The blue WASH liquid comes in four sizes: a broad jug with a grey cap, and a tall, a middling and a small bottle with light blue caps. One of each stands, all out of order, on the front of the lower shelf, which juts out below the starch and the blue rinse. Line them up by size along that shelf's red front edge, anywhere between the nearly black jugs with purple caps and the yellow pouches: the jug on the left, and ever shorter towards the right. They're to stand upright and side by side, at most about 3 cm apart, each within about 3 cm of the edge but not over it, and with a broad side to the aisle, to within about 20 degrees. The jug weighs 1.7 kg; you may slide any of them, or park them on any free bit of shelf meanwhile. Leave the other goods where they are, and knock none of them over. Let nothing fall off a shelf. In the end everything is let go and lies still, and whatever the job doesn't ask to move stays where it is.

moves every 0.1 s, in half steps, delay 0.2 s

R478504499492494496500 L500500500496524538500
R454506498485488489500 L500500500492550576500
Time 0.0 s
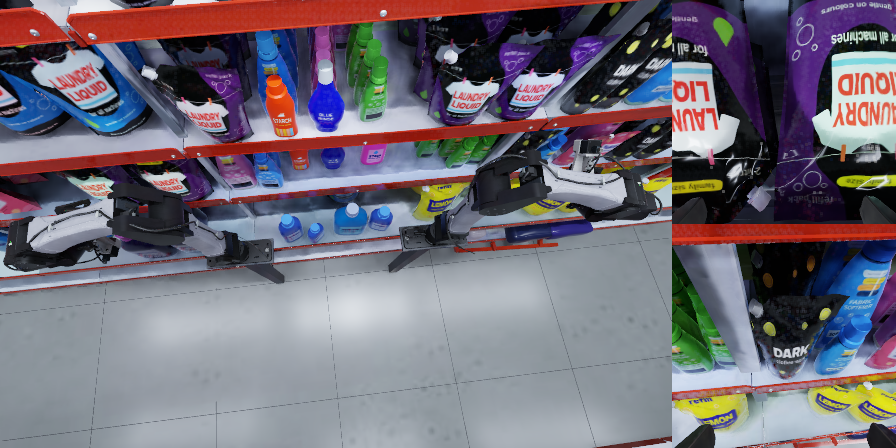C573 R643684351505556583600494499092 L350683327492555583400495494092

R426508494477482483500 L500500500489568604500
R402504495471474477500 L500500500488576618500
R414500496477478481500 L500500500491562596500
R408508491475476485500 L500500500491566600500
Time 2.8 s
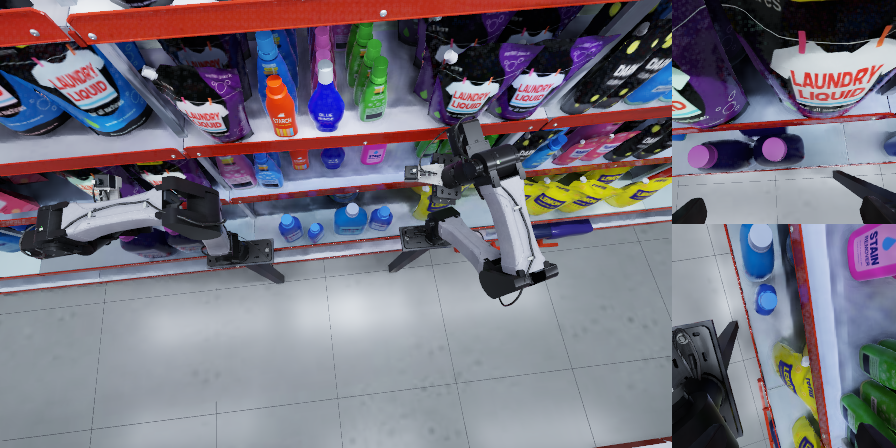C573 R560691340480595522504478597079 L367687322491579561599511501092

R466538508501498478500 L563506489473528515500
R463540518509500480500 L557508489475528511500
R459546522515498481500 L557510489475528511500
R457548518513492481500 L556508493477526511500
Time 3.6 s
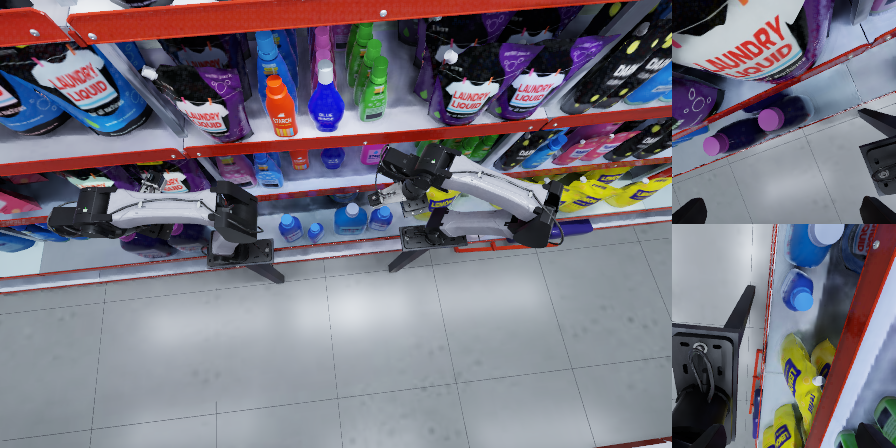C573 R546707336503599511474490596079 L381688320485590541590529469092

R463568524523488479500 L560510495473528511500
R469562522523488481500 L558510495476526509500
R471568521525486479500 L562508497478526509500
R475572523525484477500 L564508499480524507500
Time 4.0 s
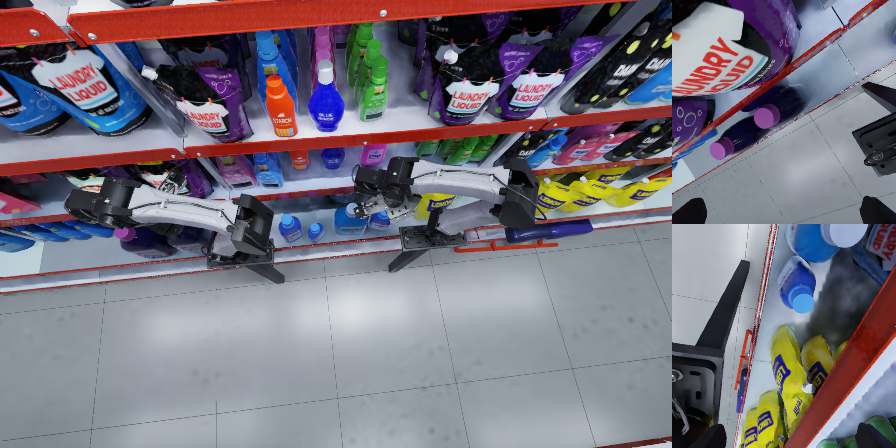C573 R540718336517597517463491592079 L388689321483593533581532451092

R481566521523484479500 L560508499482522505500
R485568523523482477500 L564508499486522503500
R487570523525478477500 L566508501488522501500
R491564522523480479500 L558510501490520498500
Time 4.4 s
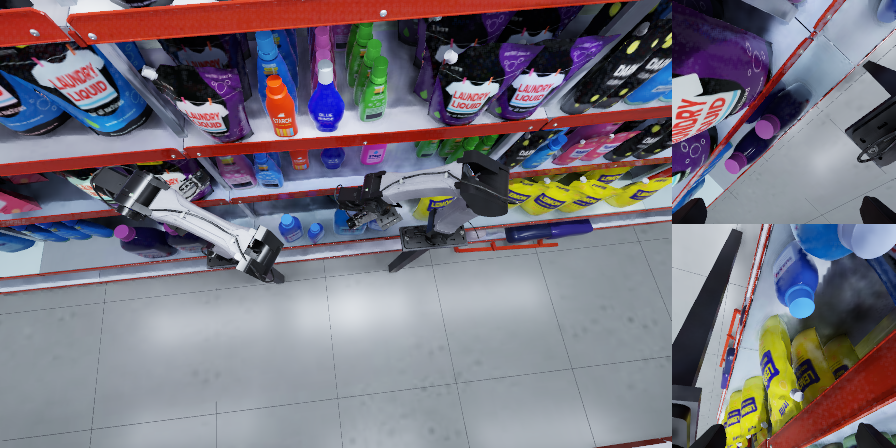C573 R536730337529593524453491588079 L396688324482594530567534434092

R495568522523476477500 L558510499492518496500
R495570522525474477500 L560508497494518494500
R499560520523476479500 L556508497496518494500
R505562520521472477500 L552506493496518492500
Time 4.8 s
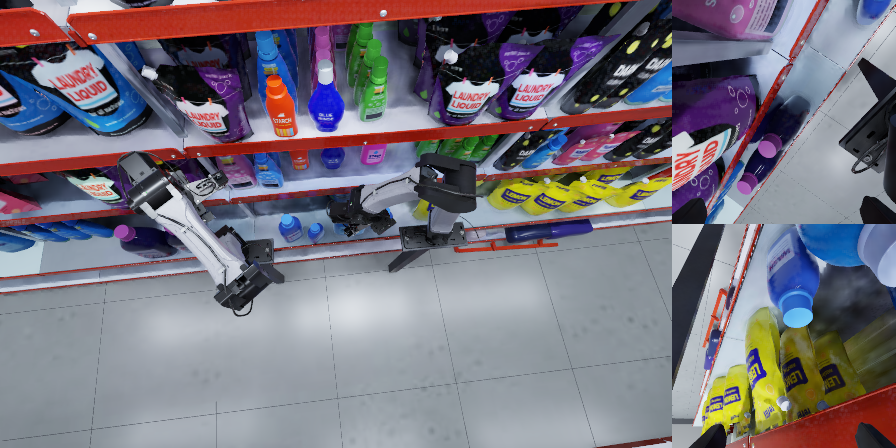C573 R535742338537586534444492582079 L406689328488595530553532421092

R507564524521470475500 L551508490496518490500
R509558522521472475500 L547508490496518492500
R513562525521470473500 L547508486496522492500
R511562527521468475500 L545506484496524494500
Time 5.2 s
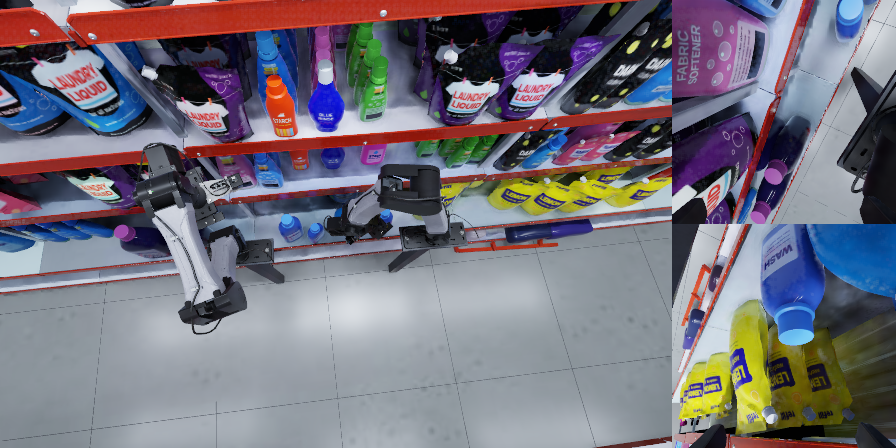C573 R536755339543579544434495575079 L415689330498595531539530413092

R509556526519468477500 L541506484496522496500
R510552533517472483500 L537506484496524498500
R506542536515476489500 L527506485496522500500
R510536539513478489500 L521504487498520502500
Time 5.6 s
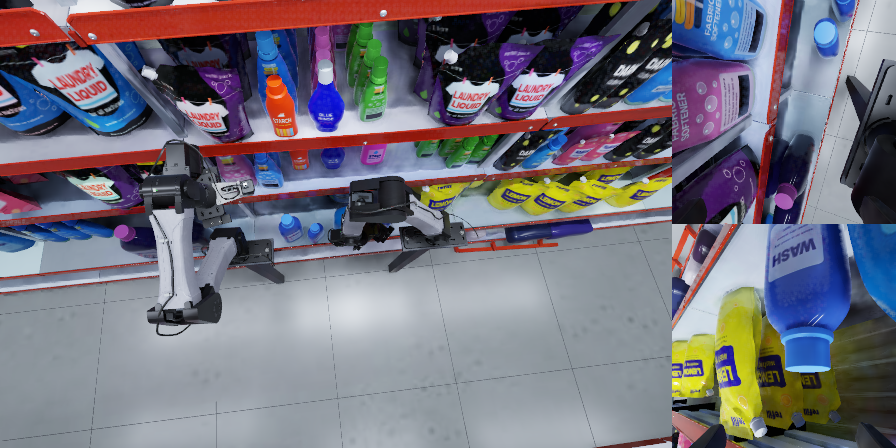C573 R540766340548570553425501566079 L423690330507595530523528407092

R511520531511482489500 L511504489498512502500
R511504525510488491500 L512504491500522506500
R509492520508490492500 L514504495502532510500
R513490517508492490500 L518506499503542514500
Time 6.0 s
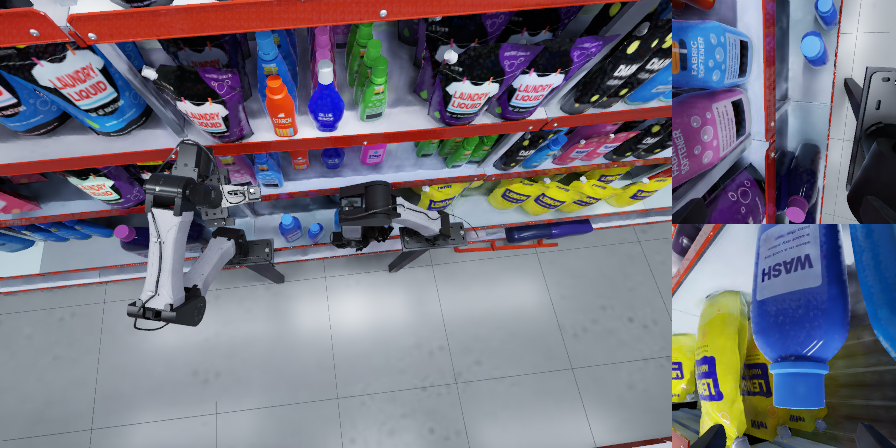C573 R540773343544568558420500561079 L428690329511595529510528404092

R515488517509494488500 L514508507505542516500
R515486515509494488500 L504508508505530514500
R519488513507496488500 L501508514507530518500
R518490509504496490500 L501510518509536520500
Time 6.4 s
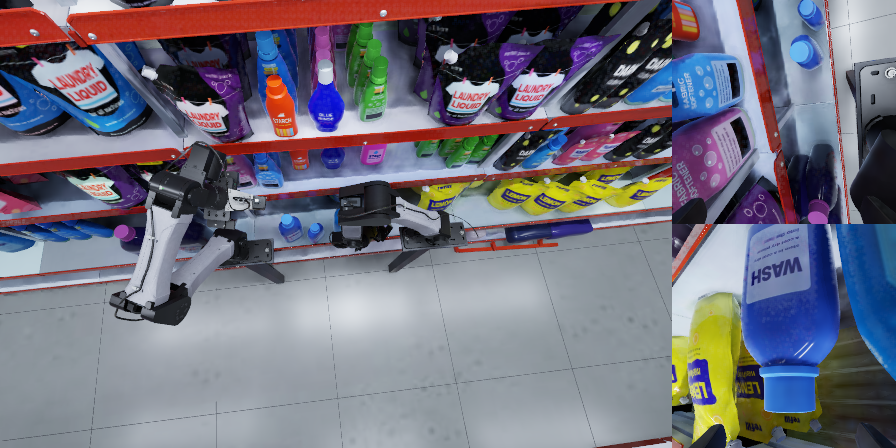C573 R539774344543567560419498559079 L431691328513596526489528405092

R514492505502498492500 L503508520509532518500
R512494501500498492500 L499510522509528520500
R510494498 L497512522511528521500
R508496498 L497510520509522516500
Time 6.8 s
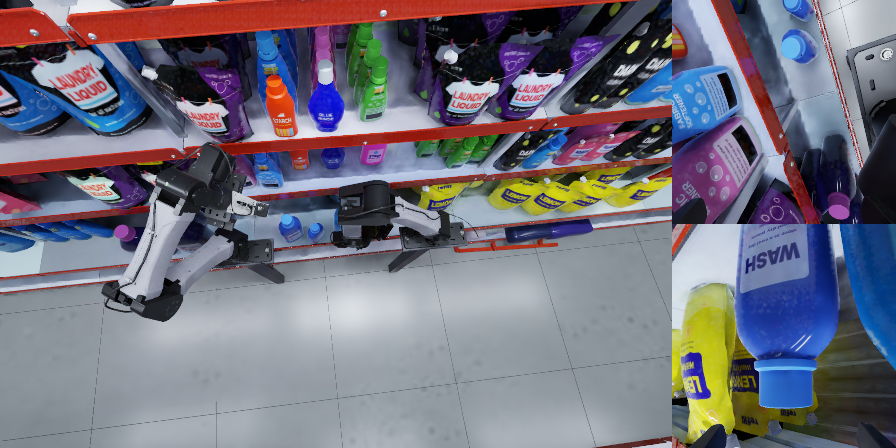C573 R539773345543565563418498557079 L432692328509596525472527408092

R506498498 L495504518507514510500
R504498498 L497500516508508506500
L499498514508506504500
L499498512506504504500
